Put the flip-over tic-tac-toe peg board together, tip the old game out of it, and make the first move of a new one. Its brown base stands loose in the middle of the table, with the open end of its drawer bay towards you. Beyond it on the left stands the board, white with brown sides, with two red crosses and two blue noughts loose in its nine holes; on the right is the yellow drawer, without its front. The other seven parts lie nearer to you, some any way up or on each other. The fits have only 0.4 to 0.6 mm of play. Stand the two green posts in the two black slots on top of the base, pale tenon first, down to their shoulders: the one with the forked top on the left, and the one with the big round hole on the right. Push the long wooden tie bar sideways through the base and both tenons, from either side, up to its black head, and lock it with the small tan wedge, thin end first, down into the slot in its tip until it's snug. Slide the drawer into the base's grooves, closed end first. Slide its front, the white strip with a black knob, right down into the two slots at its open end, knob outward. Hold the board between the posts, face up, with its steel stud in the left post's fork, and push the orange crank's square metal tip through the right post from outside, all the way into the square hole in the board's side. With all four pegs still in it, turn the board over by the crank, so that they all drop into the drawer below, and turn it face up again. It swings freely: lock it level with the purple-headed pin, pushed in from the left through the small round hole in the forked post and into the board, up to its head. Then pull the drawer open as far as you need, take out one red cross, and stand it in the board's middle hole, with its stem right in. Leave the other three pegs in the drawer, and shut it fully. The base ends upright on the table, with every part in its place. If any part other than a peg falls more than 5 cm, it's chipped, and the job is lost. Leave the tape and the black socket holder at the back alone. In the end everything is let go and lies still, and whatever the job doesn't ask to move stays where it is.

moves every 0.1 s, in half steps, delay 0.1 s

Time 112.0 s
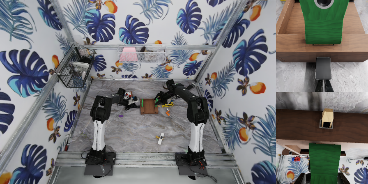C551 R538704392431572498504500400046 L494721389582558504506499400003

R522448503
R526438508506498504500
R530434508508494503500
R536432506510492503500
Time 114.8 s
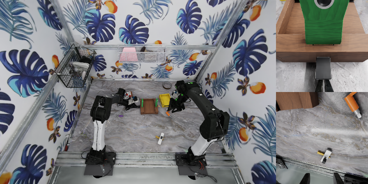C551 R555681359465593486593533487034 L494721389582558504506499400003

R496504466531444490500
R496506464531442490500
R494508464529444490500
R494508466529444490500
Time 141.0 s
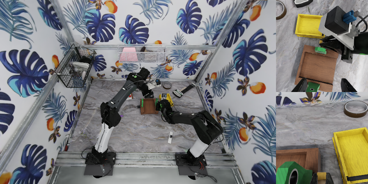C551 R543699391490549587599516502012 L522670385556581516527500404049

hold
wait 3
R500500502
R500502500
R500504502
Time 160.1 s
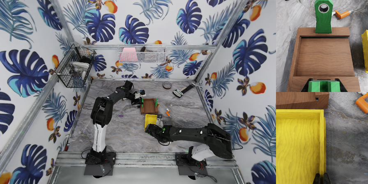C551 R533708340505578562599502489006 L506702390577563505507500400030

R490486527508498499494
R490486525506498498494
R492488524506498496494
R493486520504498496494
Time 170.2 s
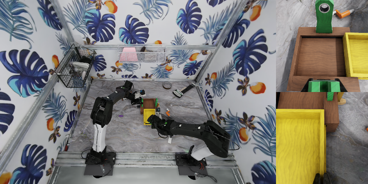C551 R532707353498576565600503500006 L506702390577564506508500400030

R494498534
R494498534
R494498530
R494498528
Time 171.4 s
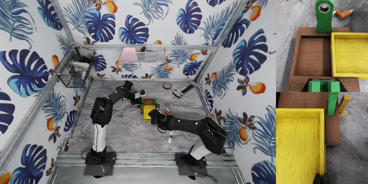C551 R532707361497576564600503501006 L506702390577564506508500400030

R493498516
R495498512
R495498510
R495498510
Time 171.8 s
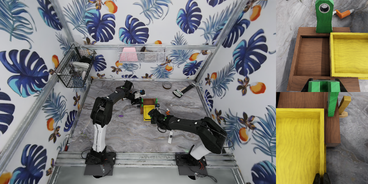C551 R532707362498576564600503501006 L506702390577564506508500400030

R495498510
R495498510
R495498510
R496498508
R496498508
R496498508
R496498508
R496498508
R496498508
R496498508
R496498508
R496498508
R497498508
R501500508500500500494
R501500520
R500498532
R499498542
R499498544
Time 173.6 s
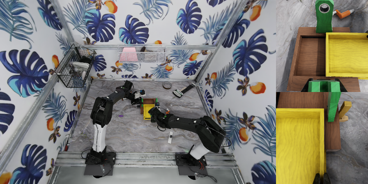C551 R532707365497577564600503501006 L506701390577564506508500400030

R499498544
R497500542
R498500538
R498500534
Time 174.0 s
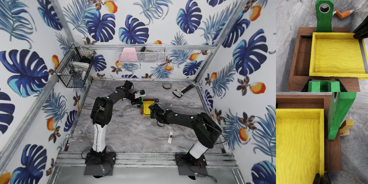C551 R532707373497576565600503501006 L506701390577564506508500400030

R500500524
R501500518
R501500514
R501500516
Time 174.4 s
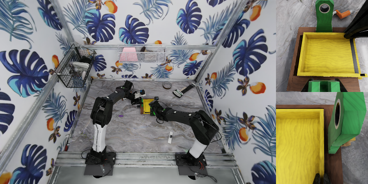C551 R532707378497576565600503501006 L506701390577564506508500400030

R501500516
R501500508
R502500506
R502500506
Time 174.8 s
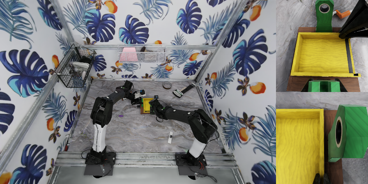C551 R531707381497576565600503501006 L506701390577564506508500400030

R502500506
R500500504
R500500504
R500500504
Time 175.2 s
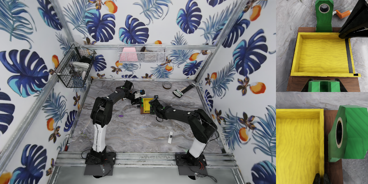C551 R531707381497576565600503501006 L506701390577564506508500400030

R500500504
R500500504
R500500504
R500500504
R500500504
R500500504
R500500504
R500500504
R500500504
R500500502500502500507
R500498500500500500500
R500498500500500500516
R500498500500500500515
R502502496498500500510
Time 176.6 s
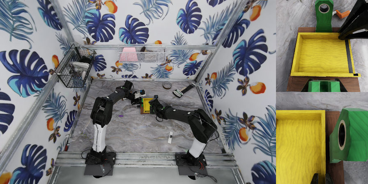C551 R530706382495575566600505502016 L506701390577564506508500400030

R513514487494500494500
R515514485494502494500
R513514485494500494500
R513514487494502494500
R515514487494502494500
R515508483494502494500
R515502481494502494500
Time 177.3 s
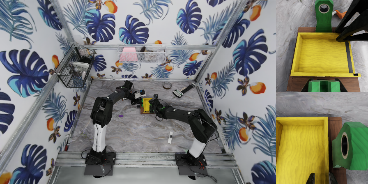C551 R530706382495575566600506502021 L506701390577564506508500400030

R516482473494500496500
R512462467
R515448453492494494500
R516444443489488489500
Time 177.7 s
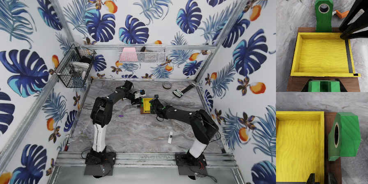C551 R531704380496576564600503502021 L506701390577564506508500400030

R524462433479478483512
R529474428473470478512
R529484426469462476507
R531486426468460474500
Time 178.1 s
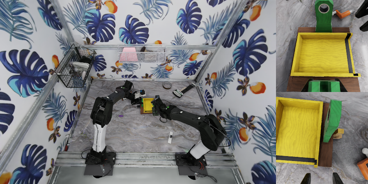C551 R534699371496582557599497511032 L506701390577564506508500400030

R531488426466458474500
R531488426466458474500
R535490426466458474500
R537492426465460476500
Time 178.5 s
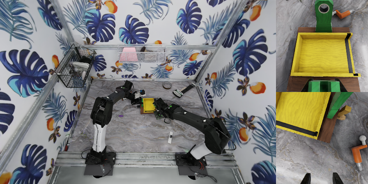C551 R537699361497590543594488532032 L506701390577564506508500400030

R539492426465460476500
R539490424463460476500
R539490424463458476500
R539488424463458476500
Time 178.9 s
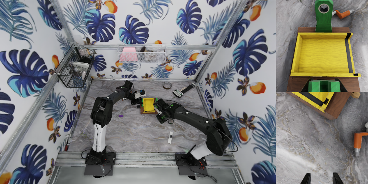C551 R541701352502596527585484551032 L506701390577564506508500400030

R541490422464458474500
R541490422464458474500
R541492422464458474500
R541494418462458474500
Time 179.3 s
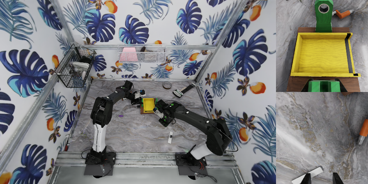C551 R546701343510599513572484568032 L506701390577564506508500400030

R539496418462458474500
R539498424463462476500
R534498436467468478500
R534502440471474480500
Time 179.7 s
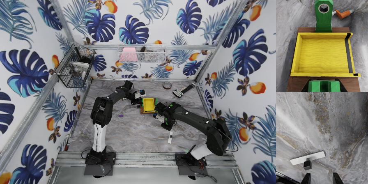C551 R550701334518598503556487582032 L506701390577564506508500400030

R532506444471478480500
R531508446473480482500
R531508450475482482500
R529508452477484483500
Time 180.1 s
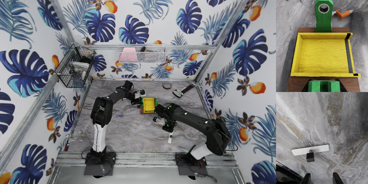C551 R552702330523597498547491588032 L506701390577564506508500400030

R527508454477486483500
R527508456479486483500
R529508458479488485500
R526504464481492487500
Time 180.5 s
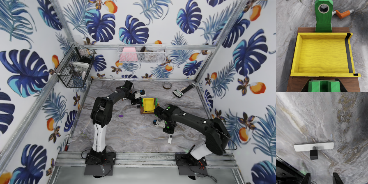C551 R553704327526596495542493591032 L506701390577564506508500400030

R524500469485494487500
R520498471485496489500
R520498471487496489500
R520498471487496489500
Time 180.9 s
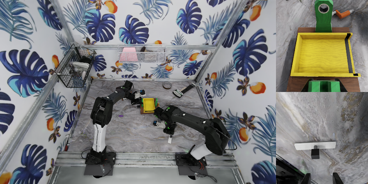C551 R554704326527596494540494592032 L506701390577564506508500400030

R520498471487496489500
R520498475487498489500
R515498481491500491500
R509498489494500496500
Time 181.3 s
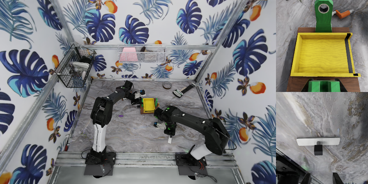C551 R555704324531595491539497592032 L506701390577564506508500400030

R502498494
hold
hold
hold
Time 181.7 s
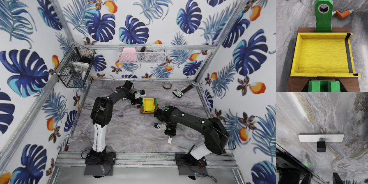C551 R556704322533594488538498592032 L506701390577564506508500400030

hold
R498510500
R500520500
R500538500
R496546506
R491548509
R489538513504500506500
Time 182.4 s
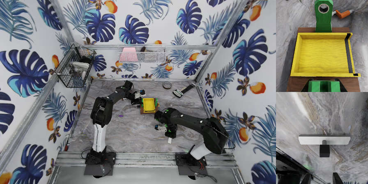C551 R558709320535593487538499592032 L506701390577564506508500400030

R489532515506500506500
R489528513506500506500
R491528511504500504500
R493526512
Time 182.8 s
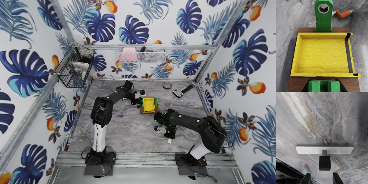C551 R557714321534593487538499593032 L506701390577564506508500400030

R493524512
R495522510
R495522510
R495518510
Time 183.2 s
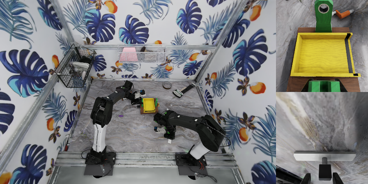C551 R557716321534593487538499593032 L506701390577564506508500400030

R495512512
R495508512
R495506510
R496506508
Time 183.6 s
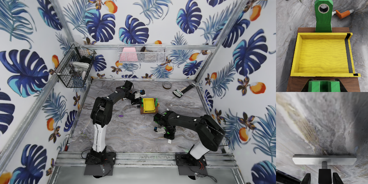C551 R557718321534593487537499593032 L506701390577564506508500400030

R496506508
R498504506
R500504504
hold
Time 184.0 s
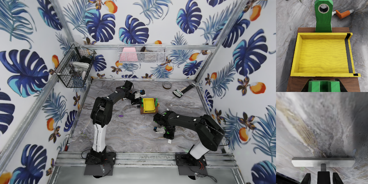C551 R557718321533594488537499593032 L506701390577564506508500400030

hold
hold
hold
hold
R500498500500500500474
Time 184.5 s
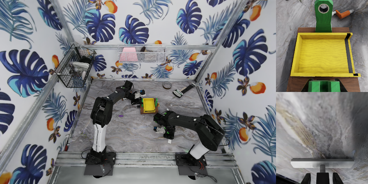C551 R557718322532594488537499593032 L506701390577564506508500400030

R500498500500500500474
R500498500500500500487
R500500500500500500491
R500500500500500500491
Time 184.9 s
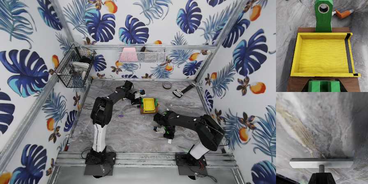C551 R557718322532594488537498593016 L506701390577564506508500400030

R500500500500500500491
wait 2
R496492506504502502490
R491486509508506506490
R481474523519512515490
R470462534529520522490
R457458547538526528490
